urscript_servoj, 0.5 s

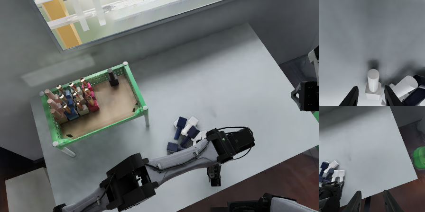R joints -14 78 100 -84 -7 -12, 282 -355 321, 48 2 -88, 0 -100 -2, 35. L joints -70 141 122 -61 -12 110, 216 -162 37, 26 -8 -96, 0 100 -9, 40. Camera 31 23 878, 39 -2 -92, -5 -100 0
servoj([-0.2407, 1.3527, 1.7486, -1.4660, -0.1171, -0.2069]) # right
rq_move(157) # right
servoj([-1.2161, 2.4538, 2.1374, -1.0692, -0.2042, 1.9231]) # left
rq_move(143) # left

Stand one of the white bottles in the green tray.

rq_move(155) # right
servoj([-1.2101, 2.4660, 2.0958, -1.0085, -0.2018, 1.9195]) # left
rq_move(146) # left
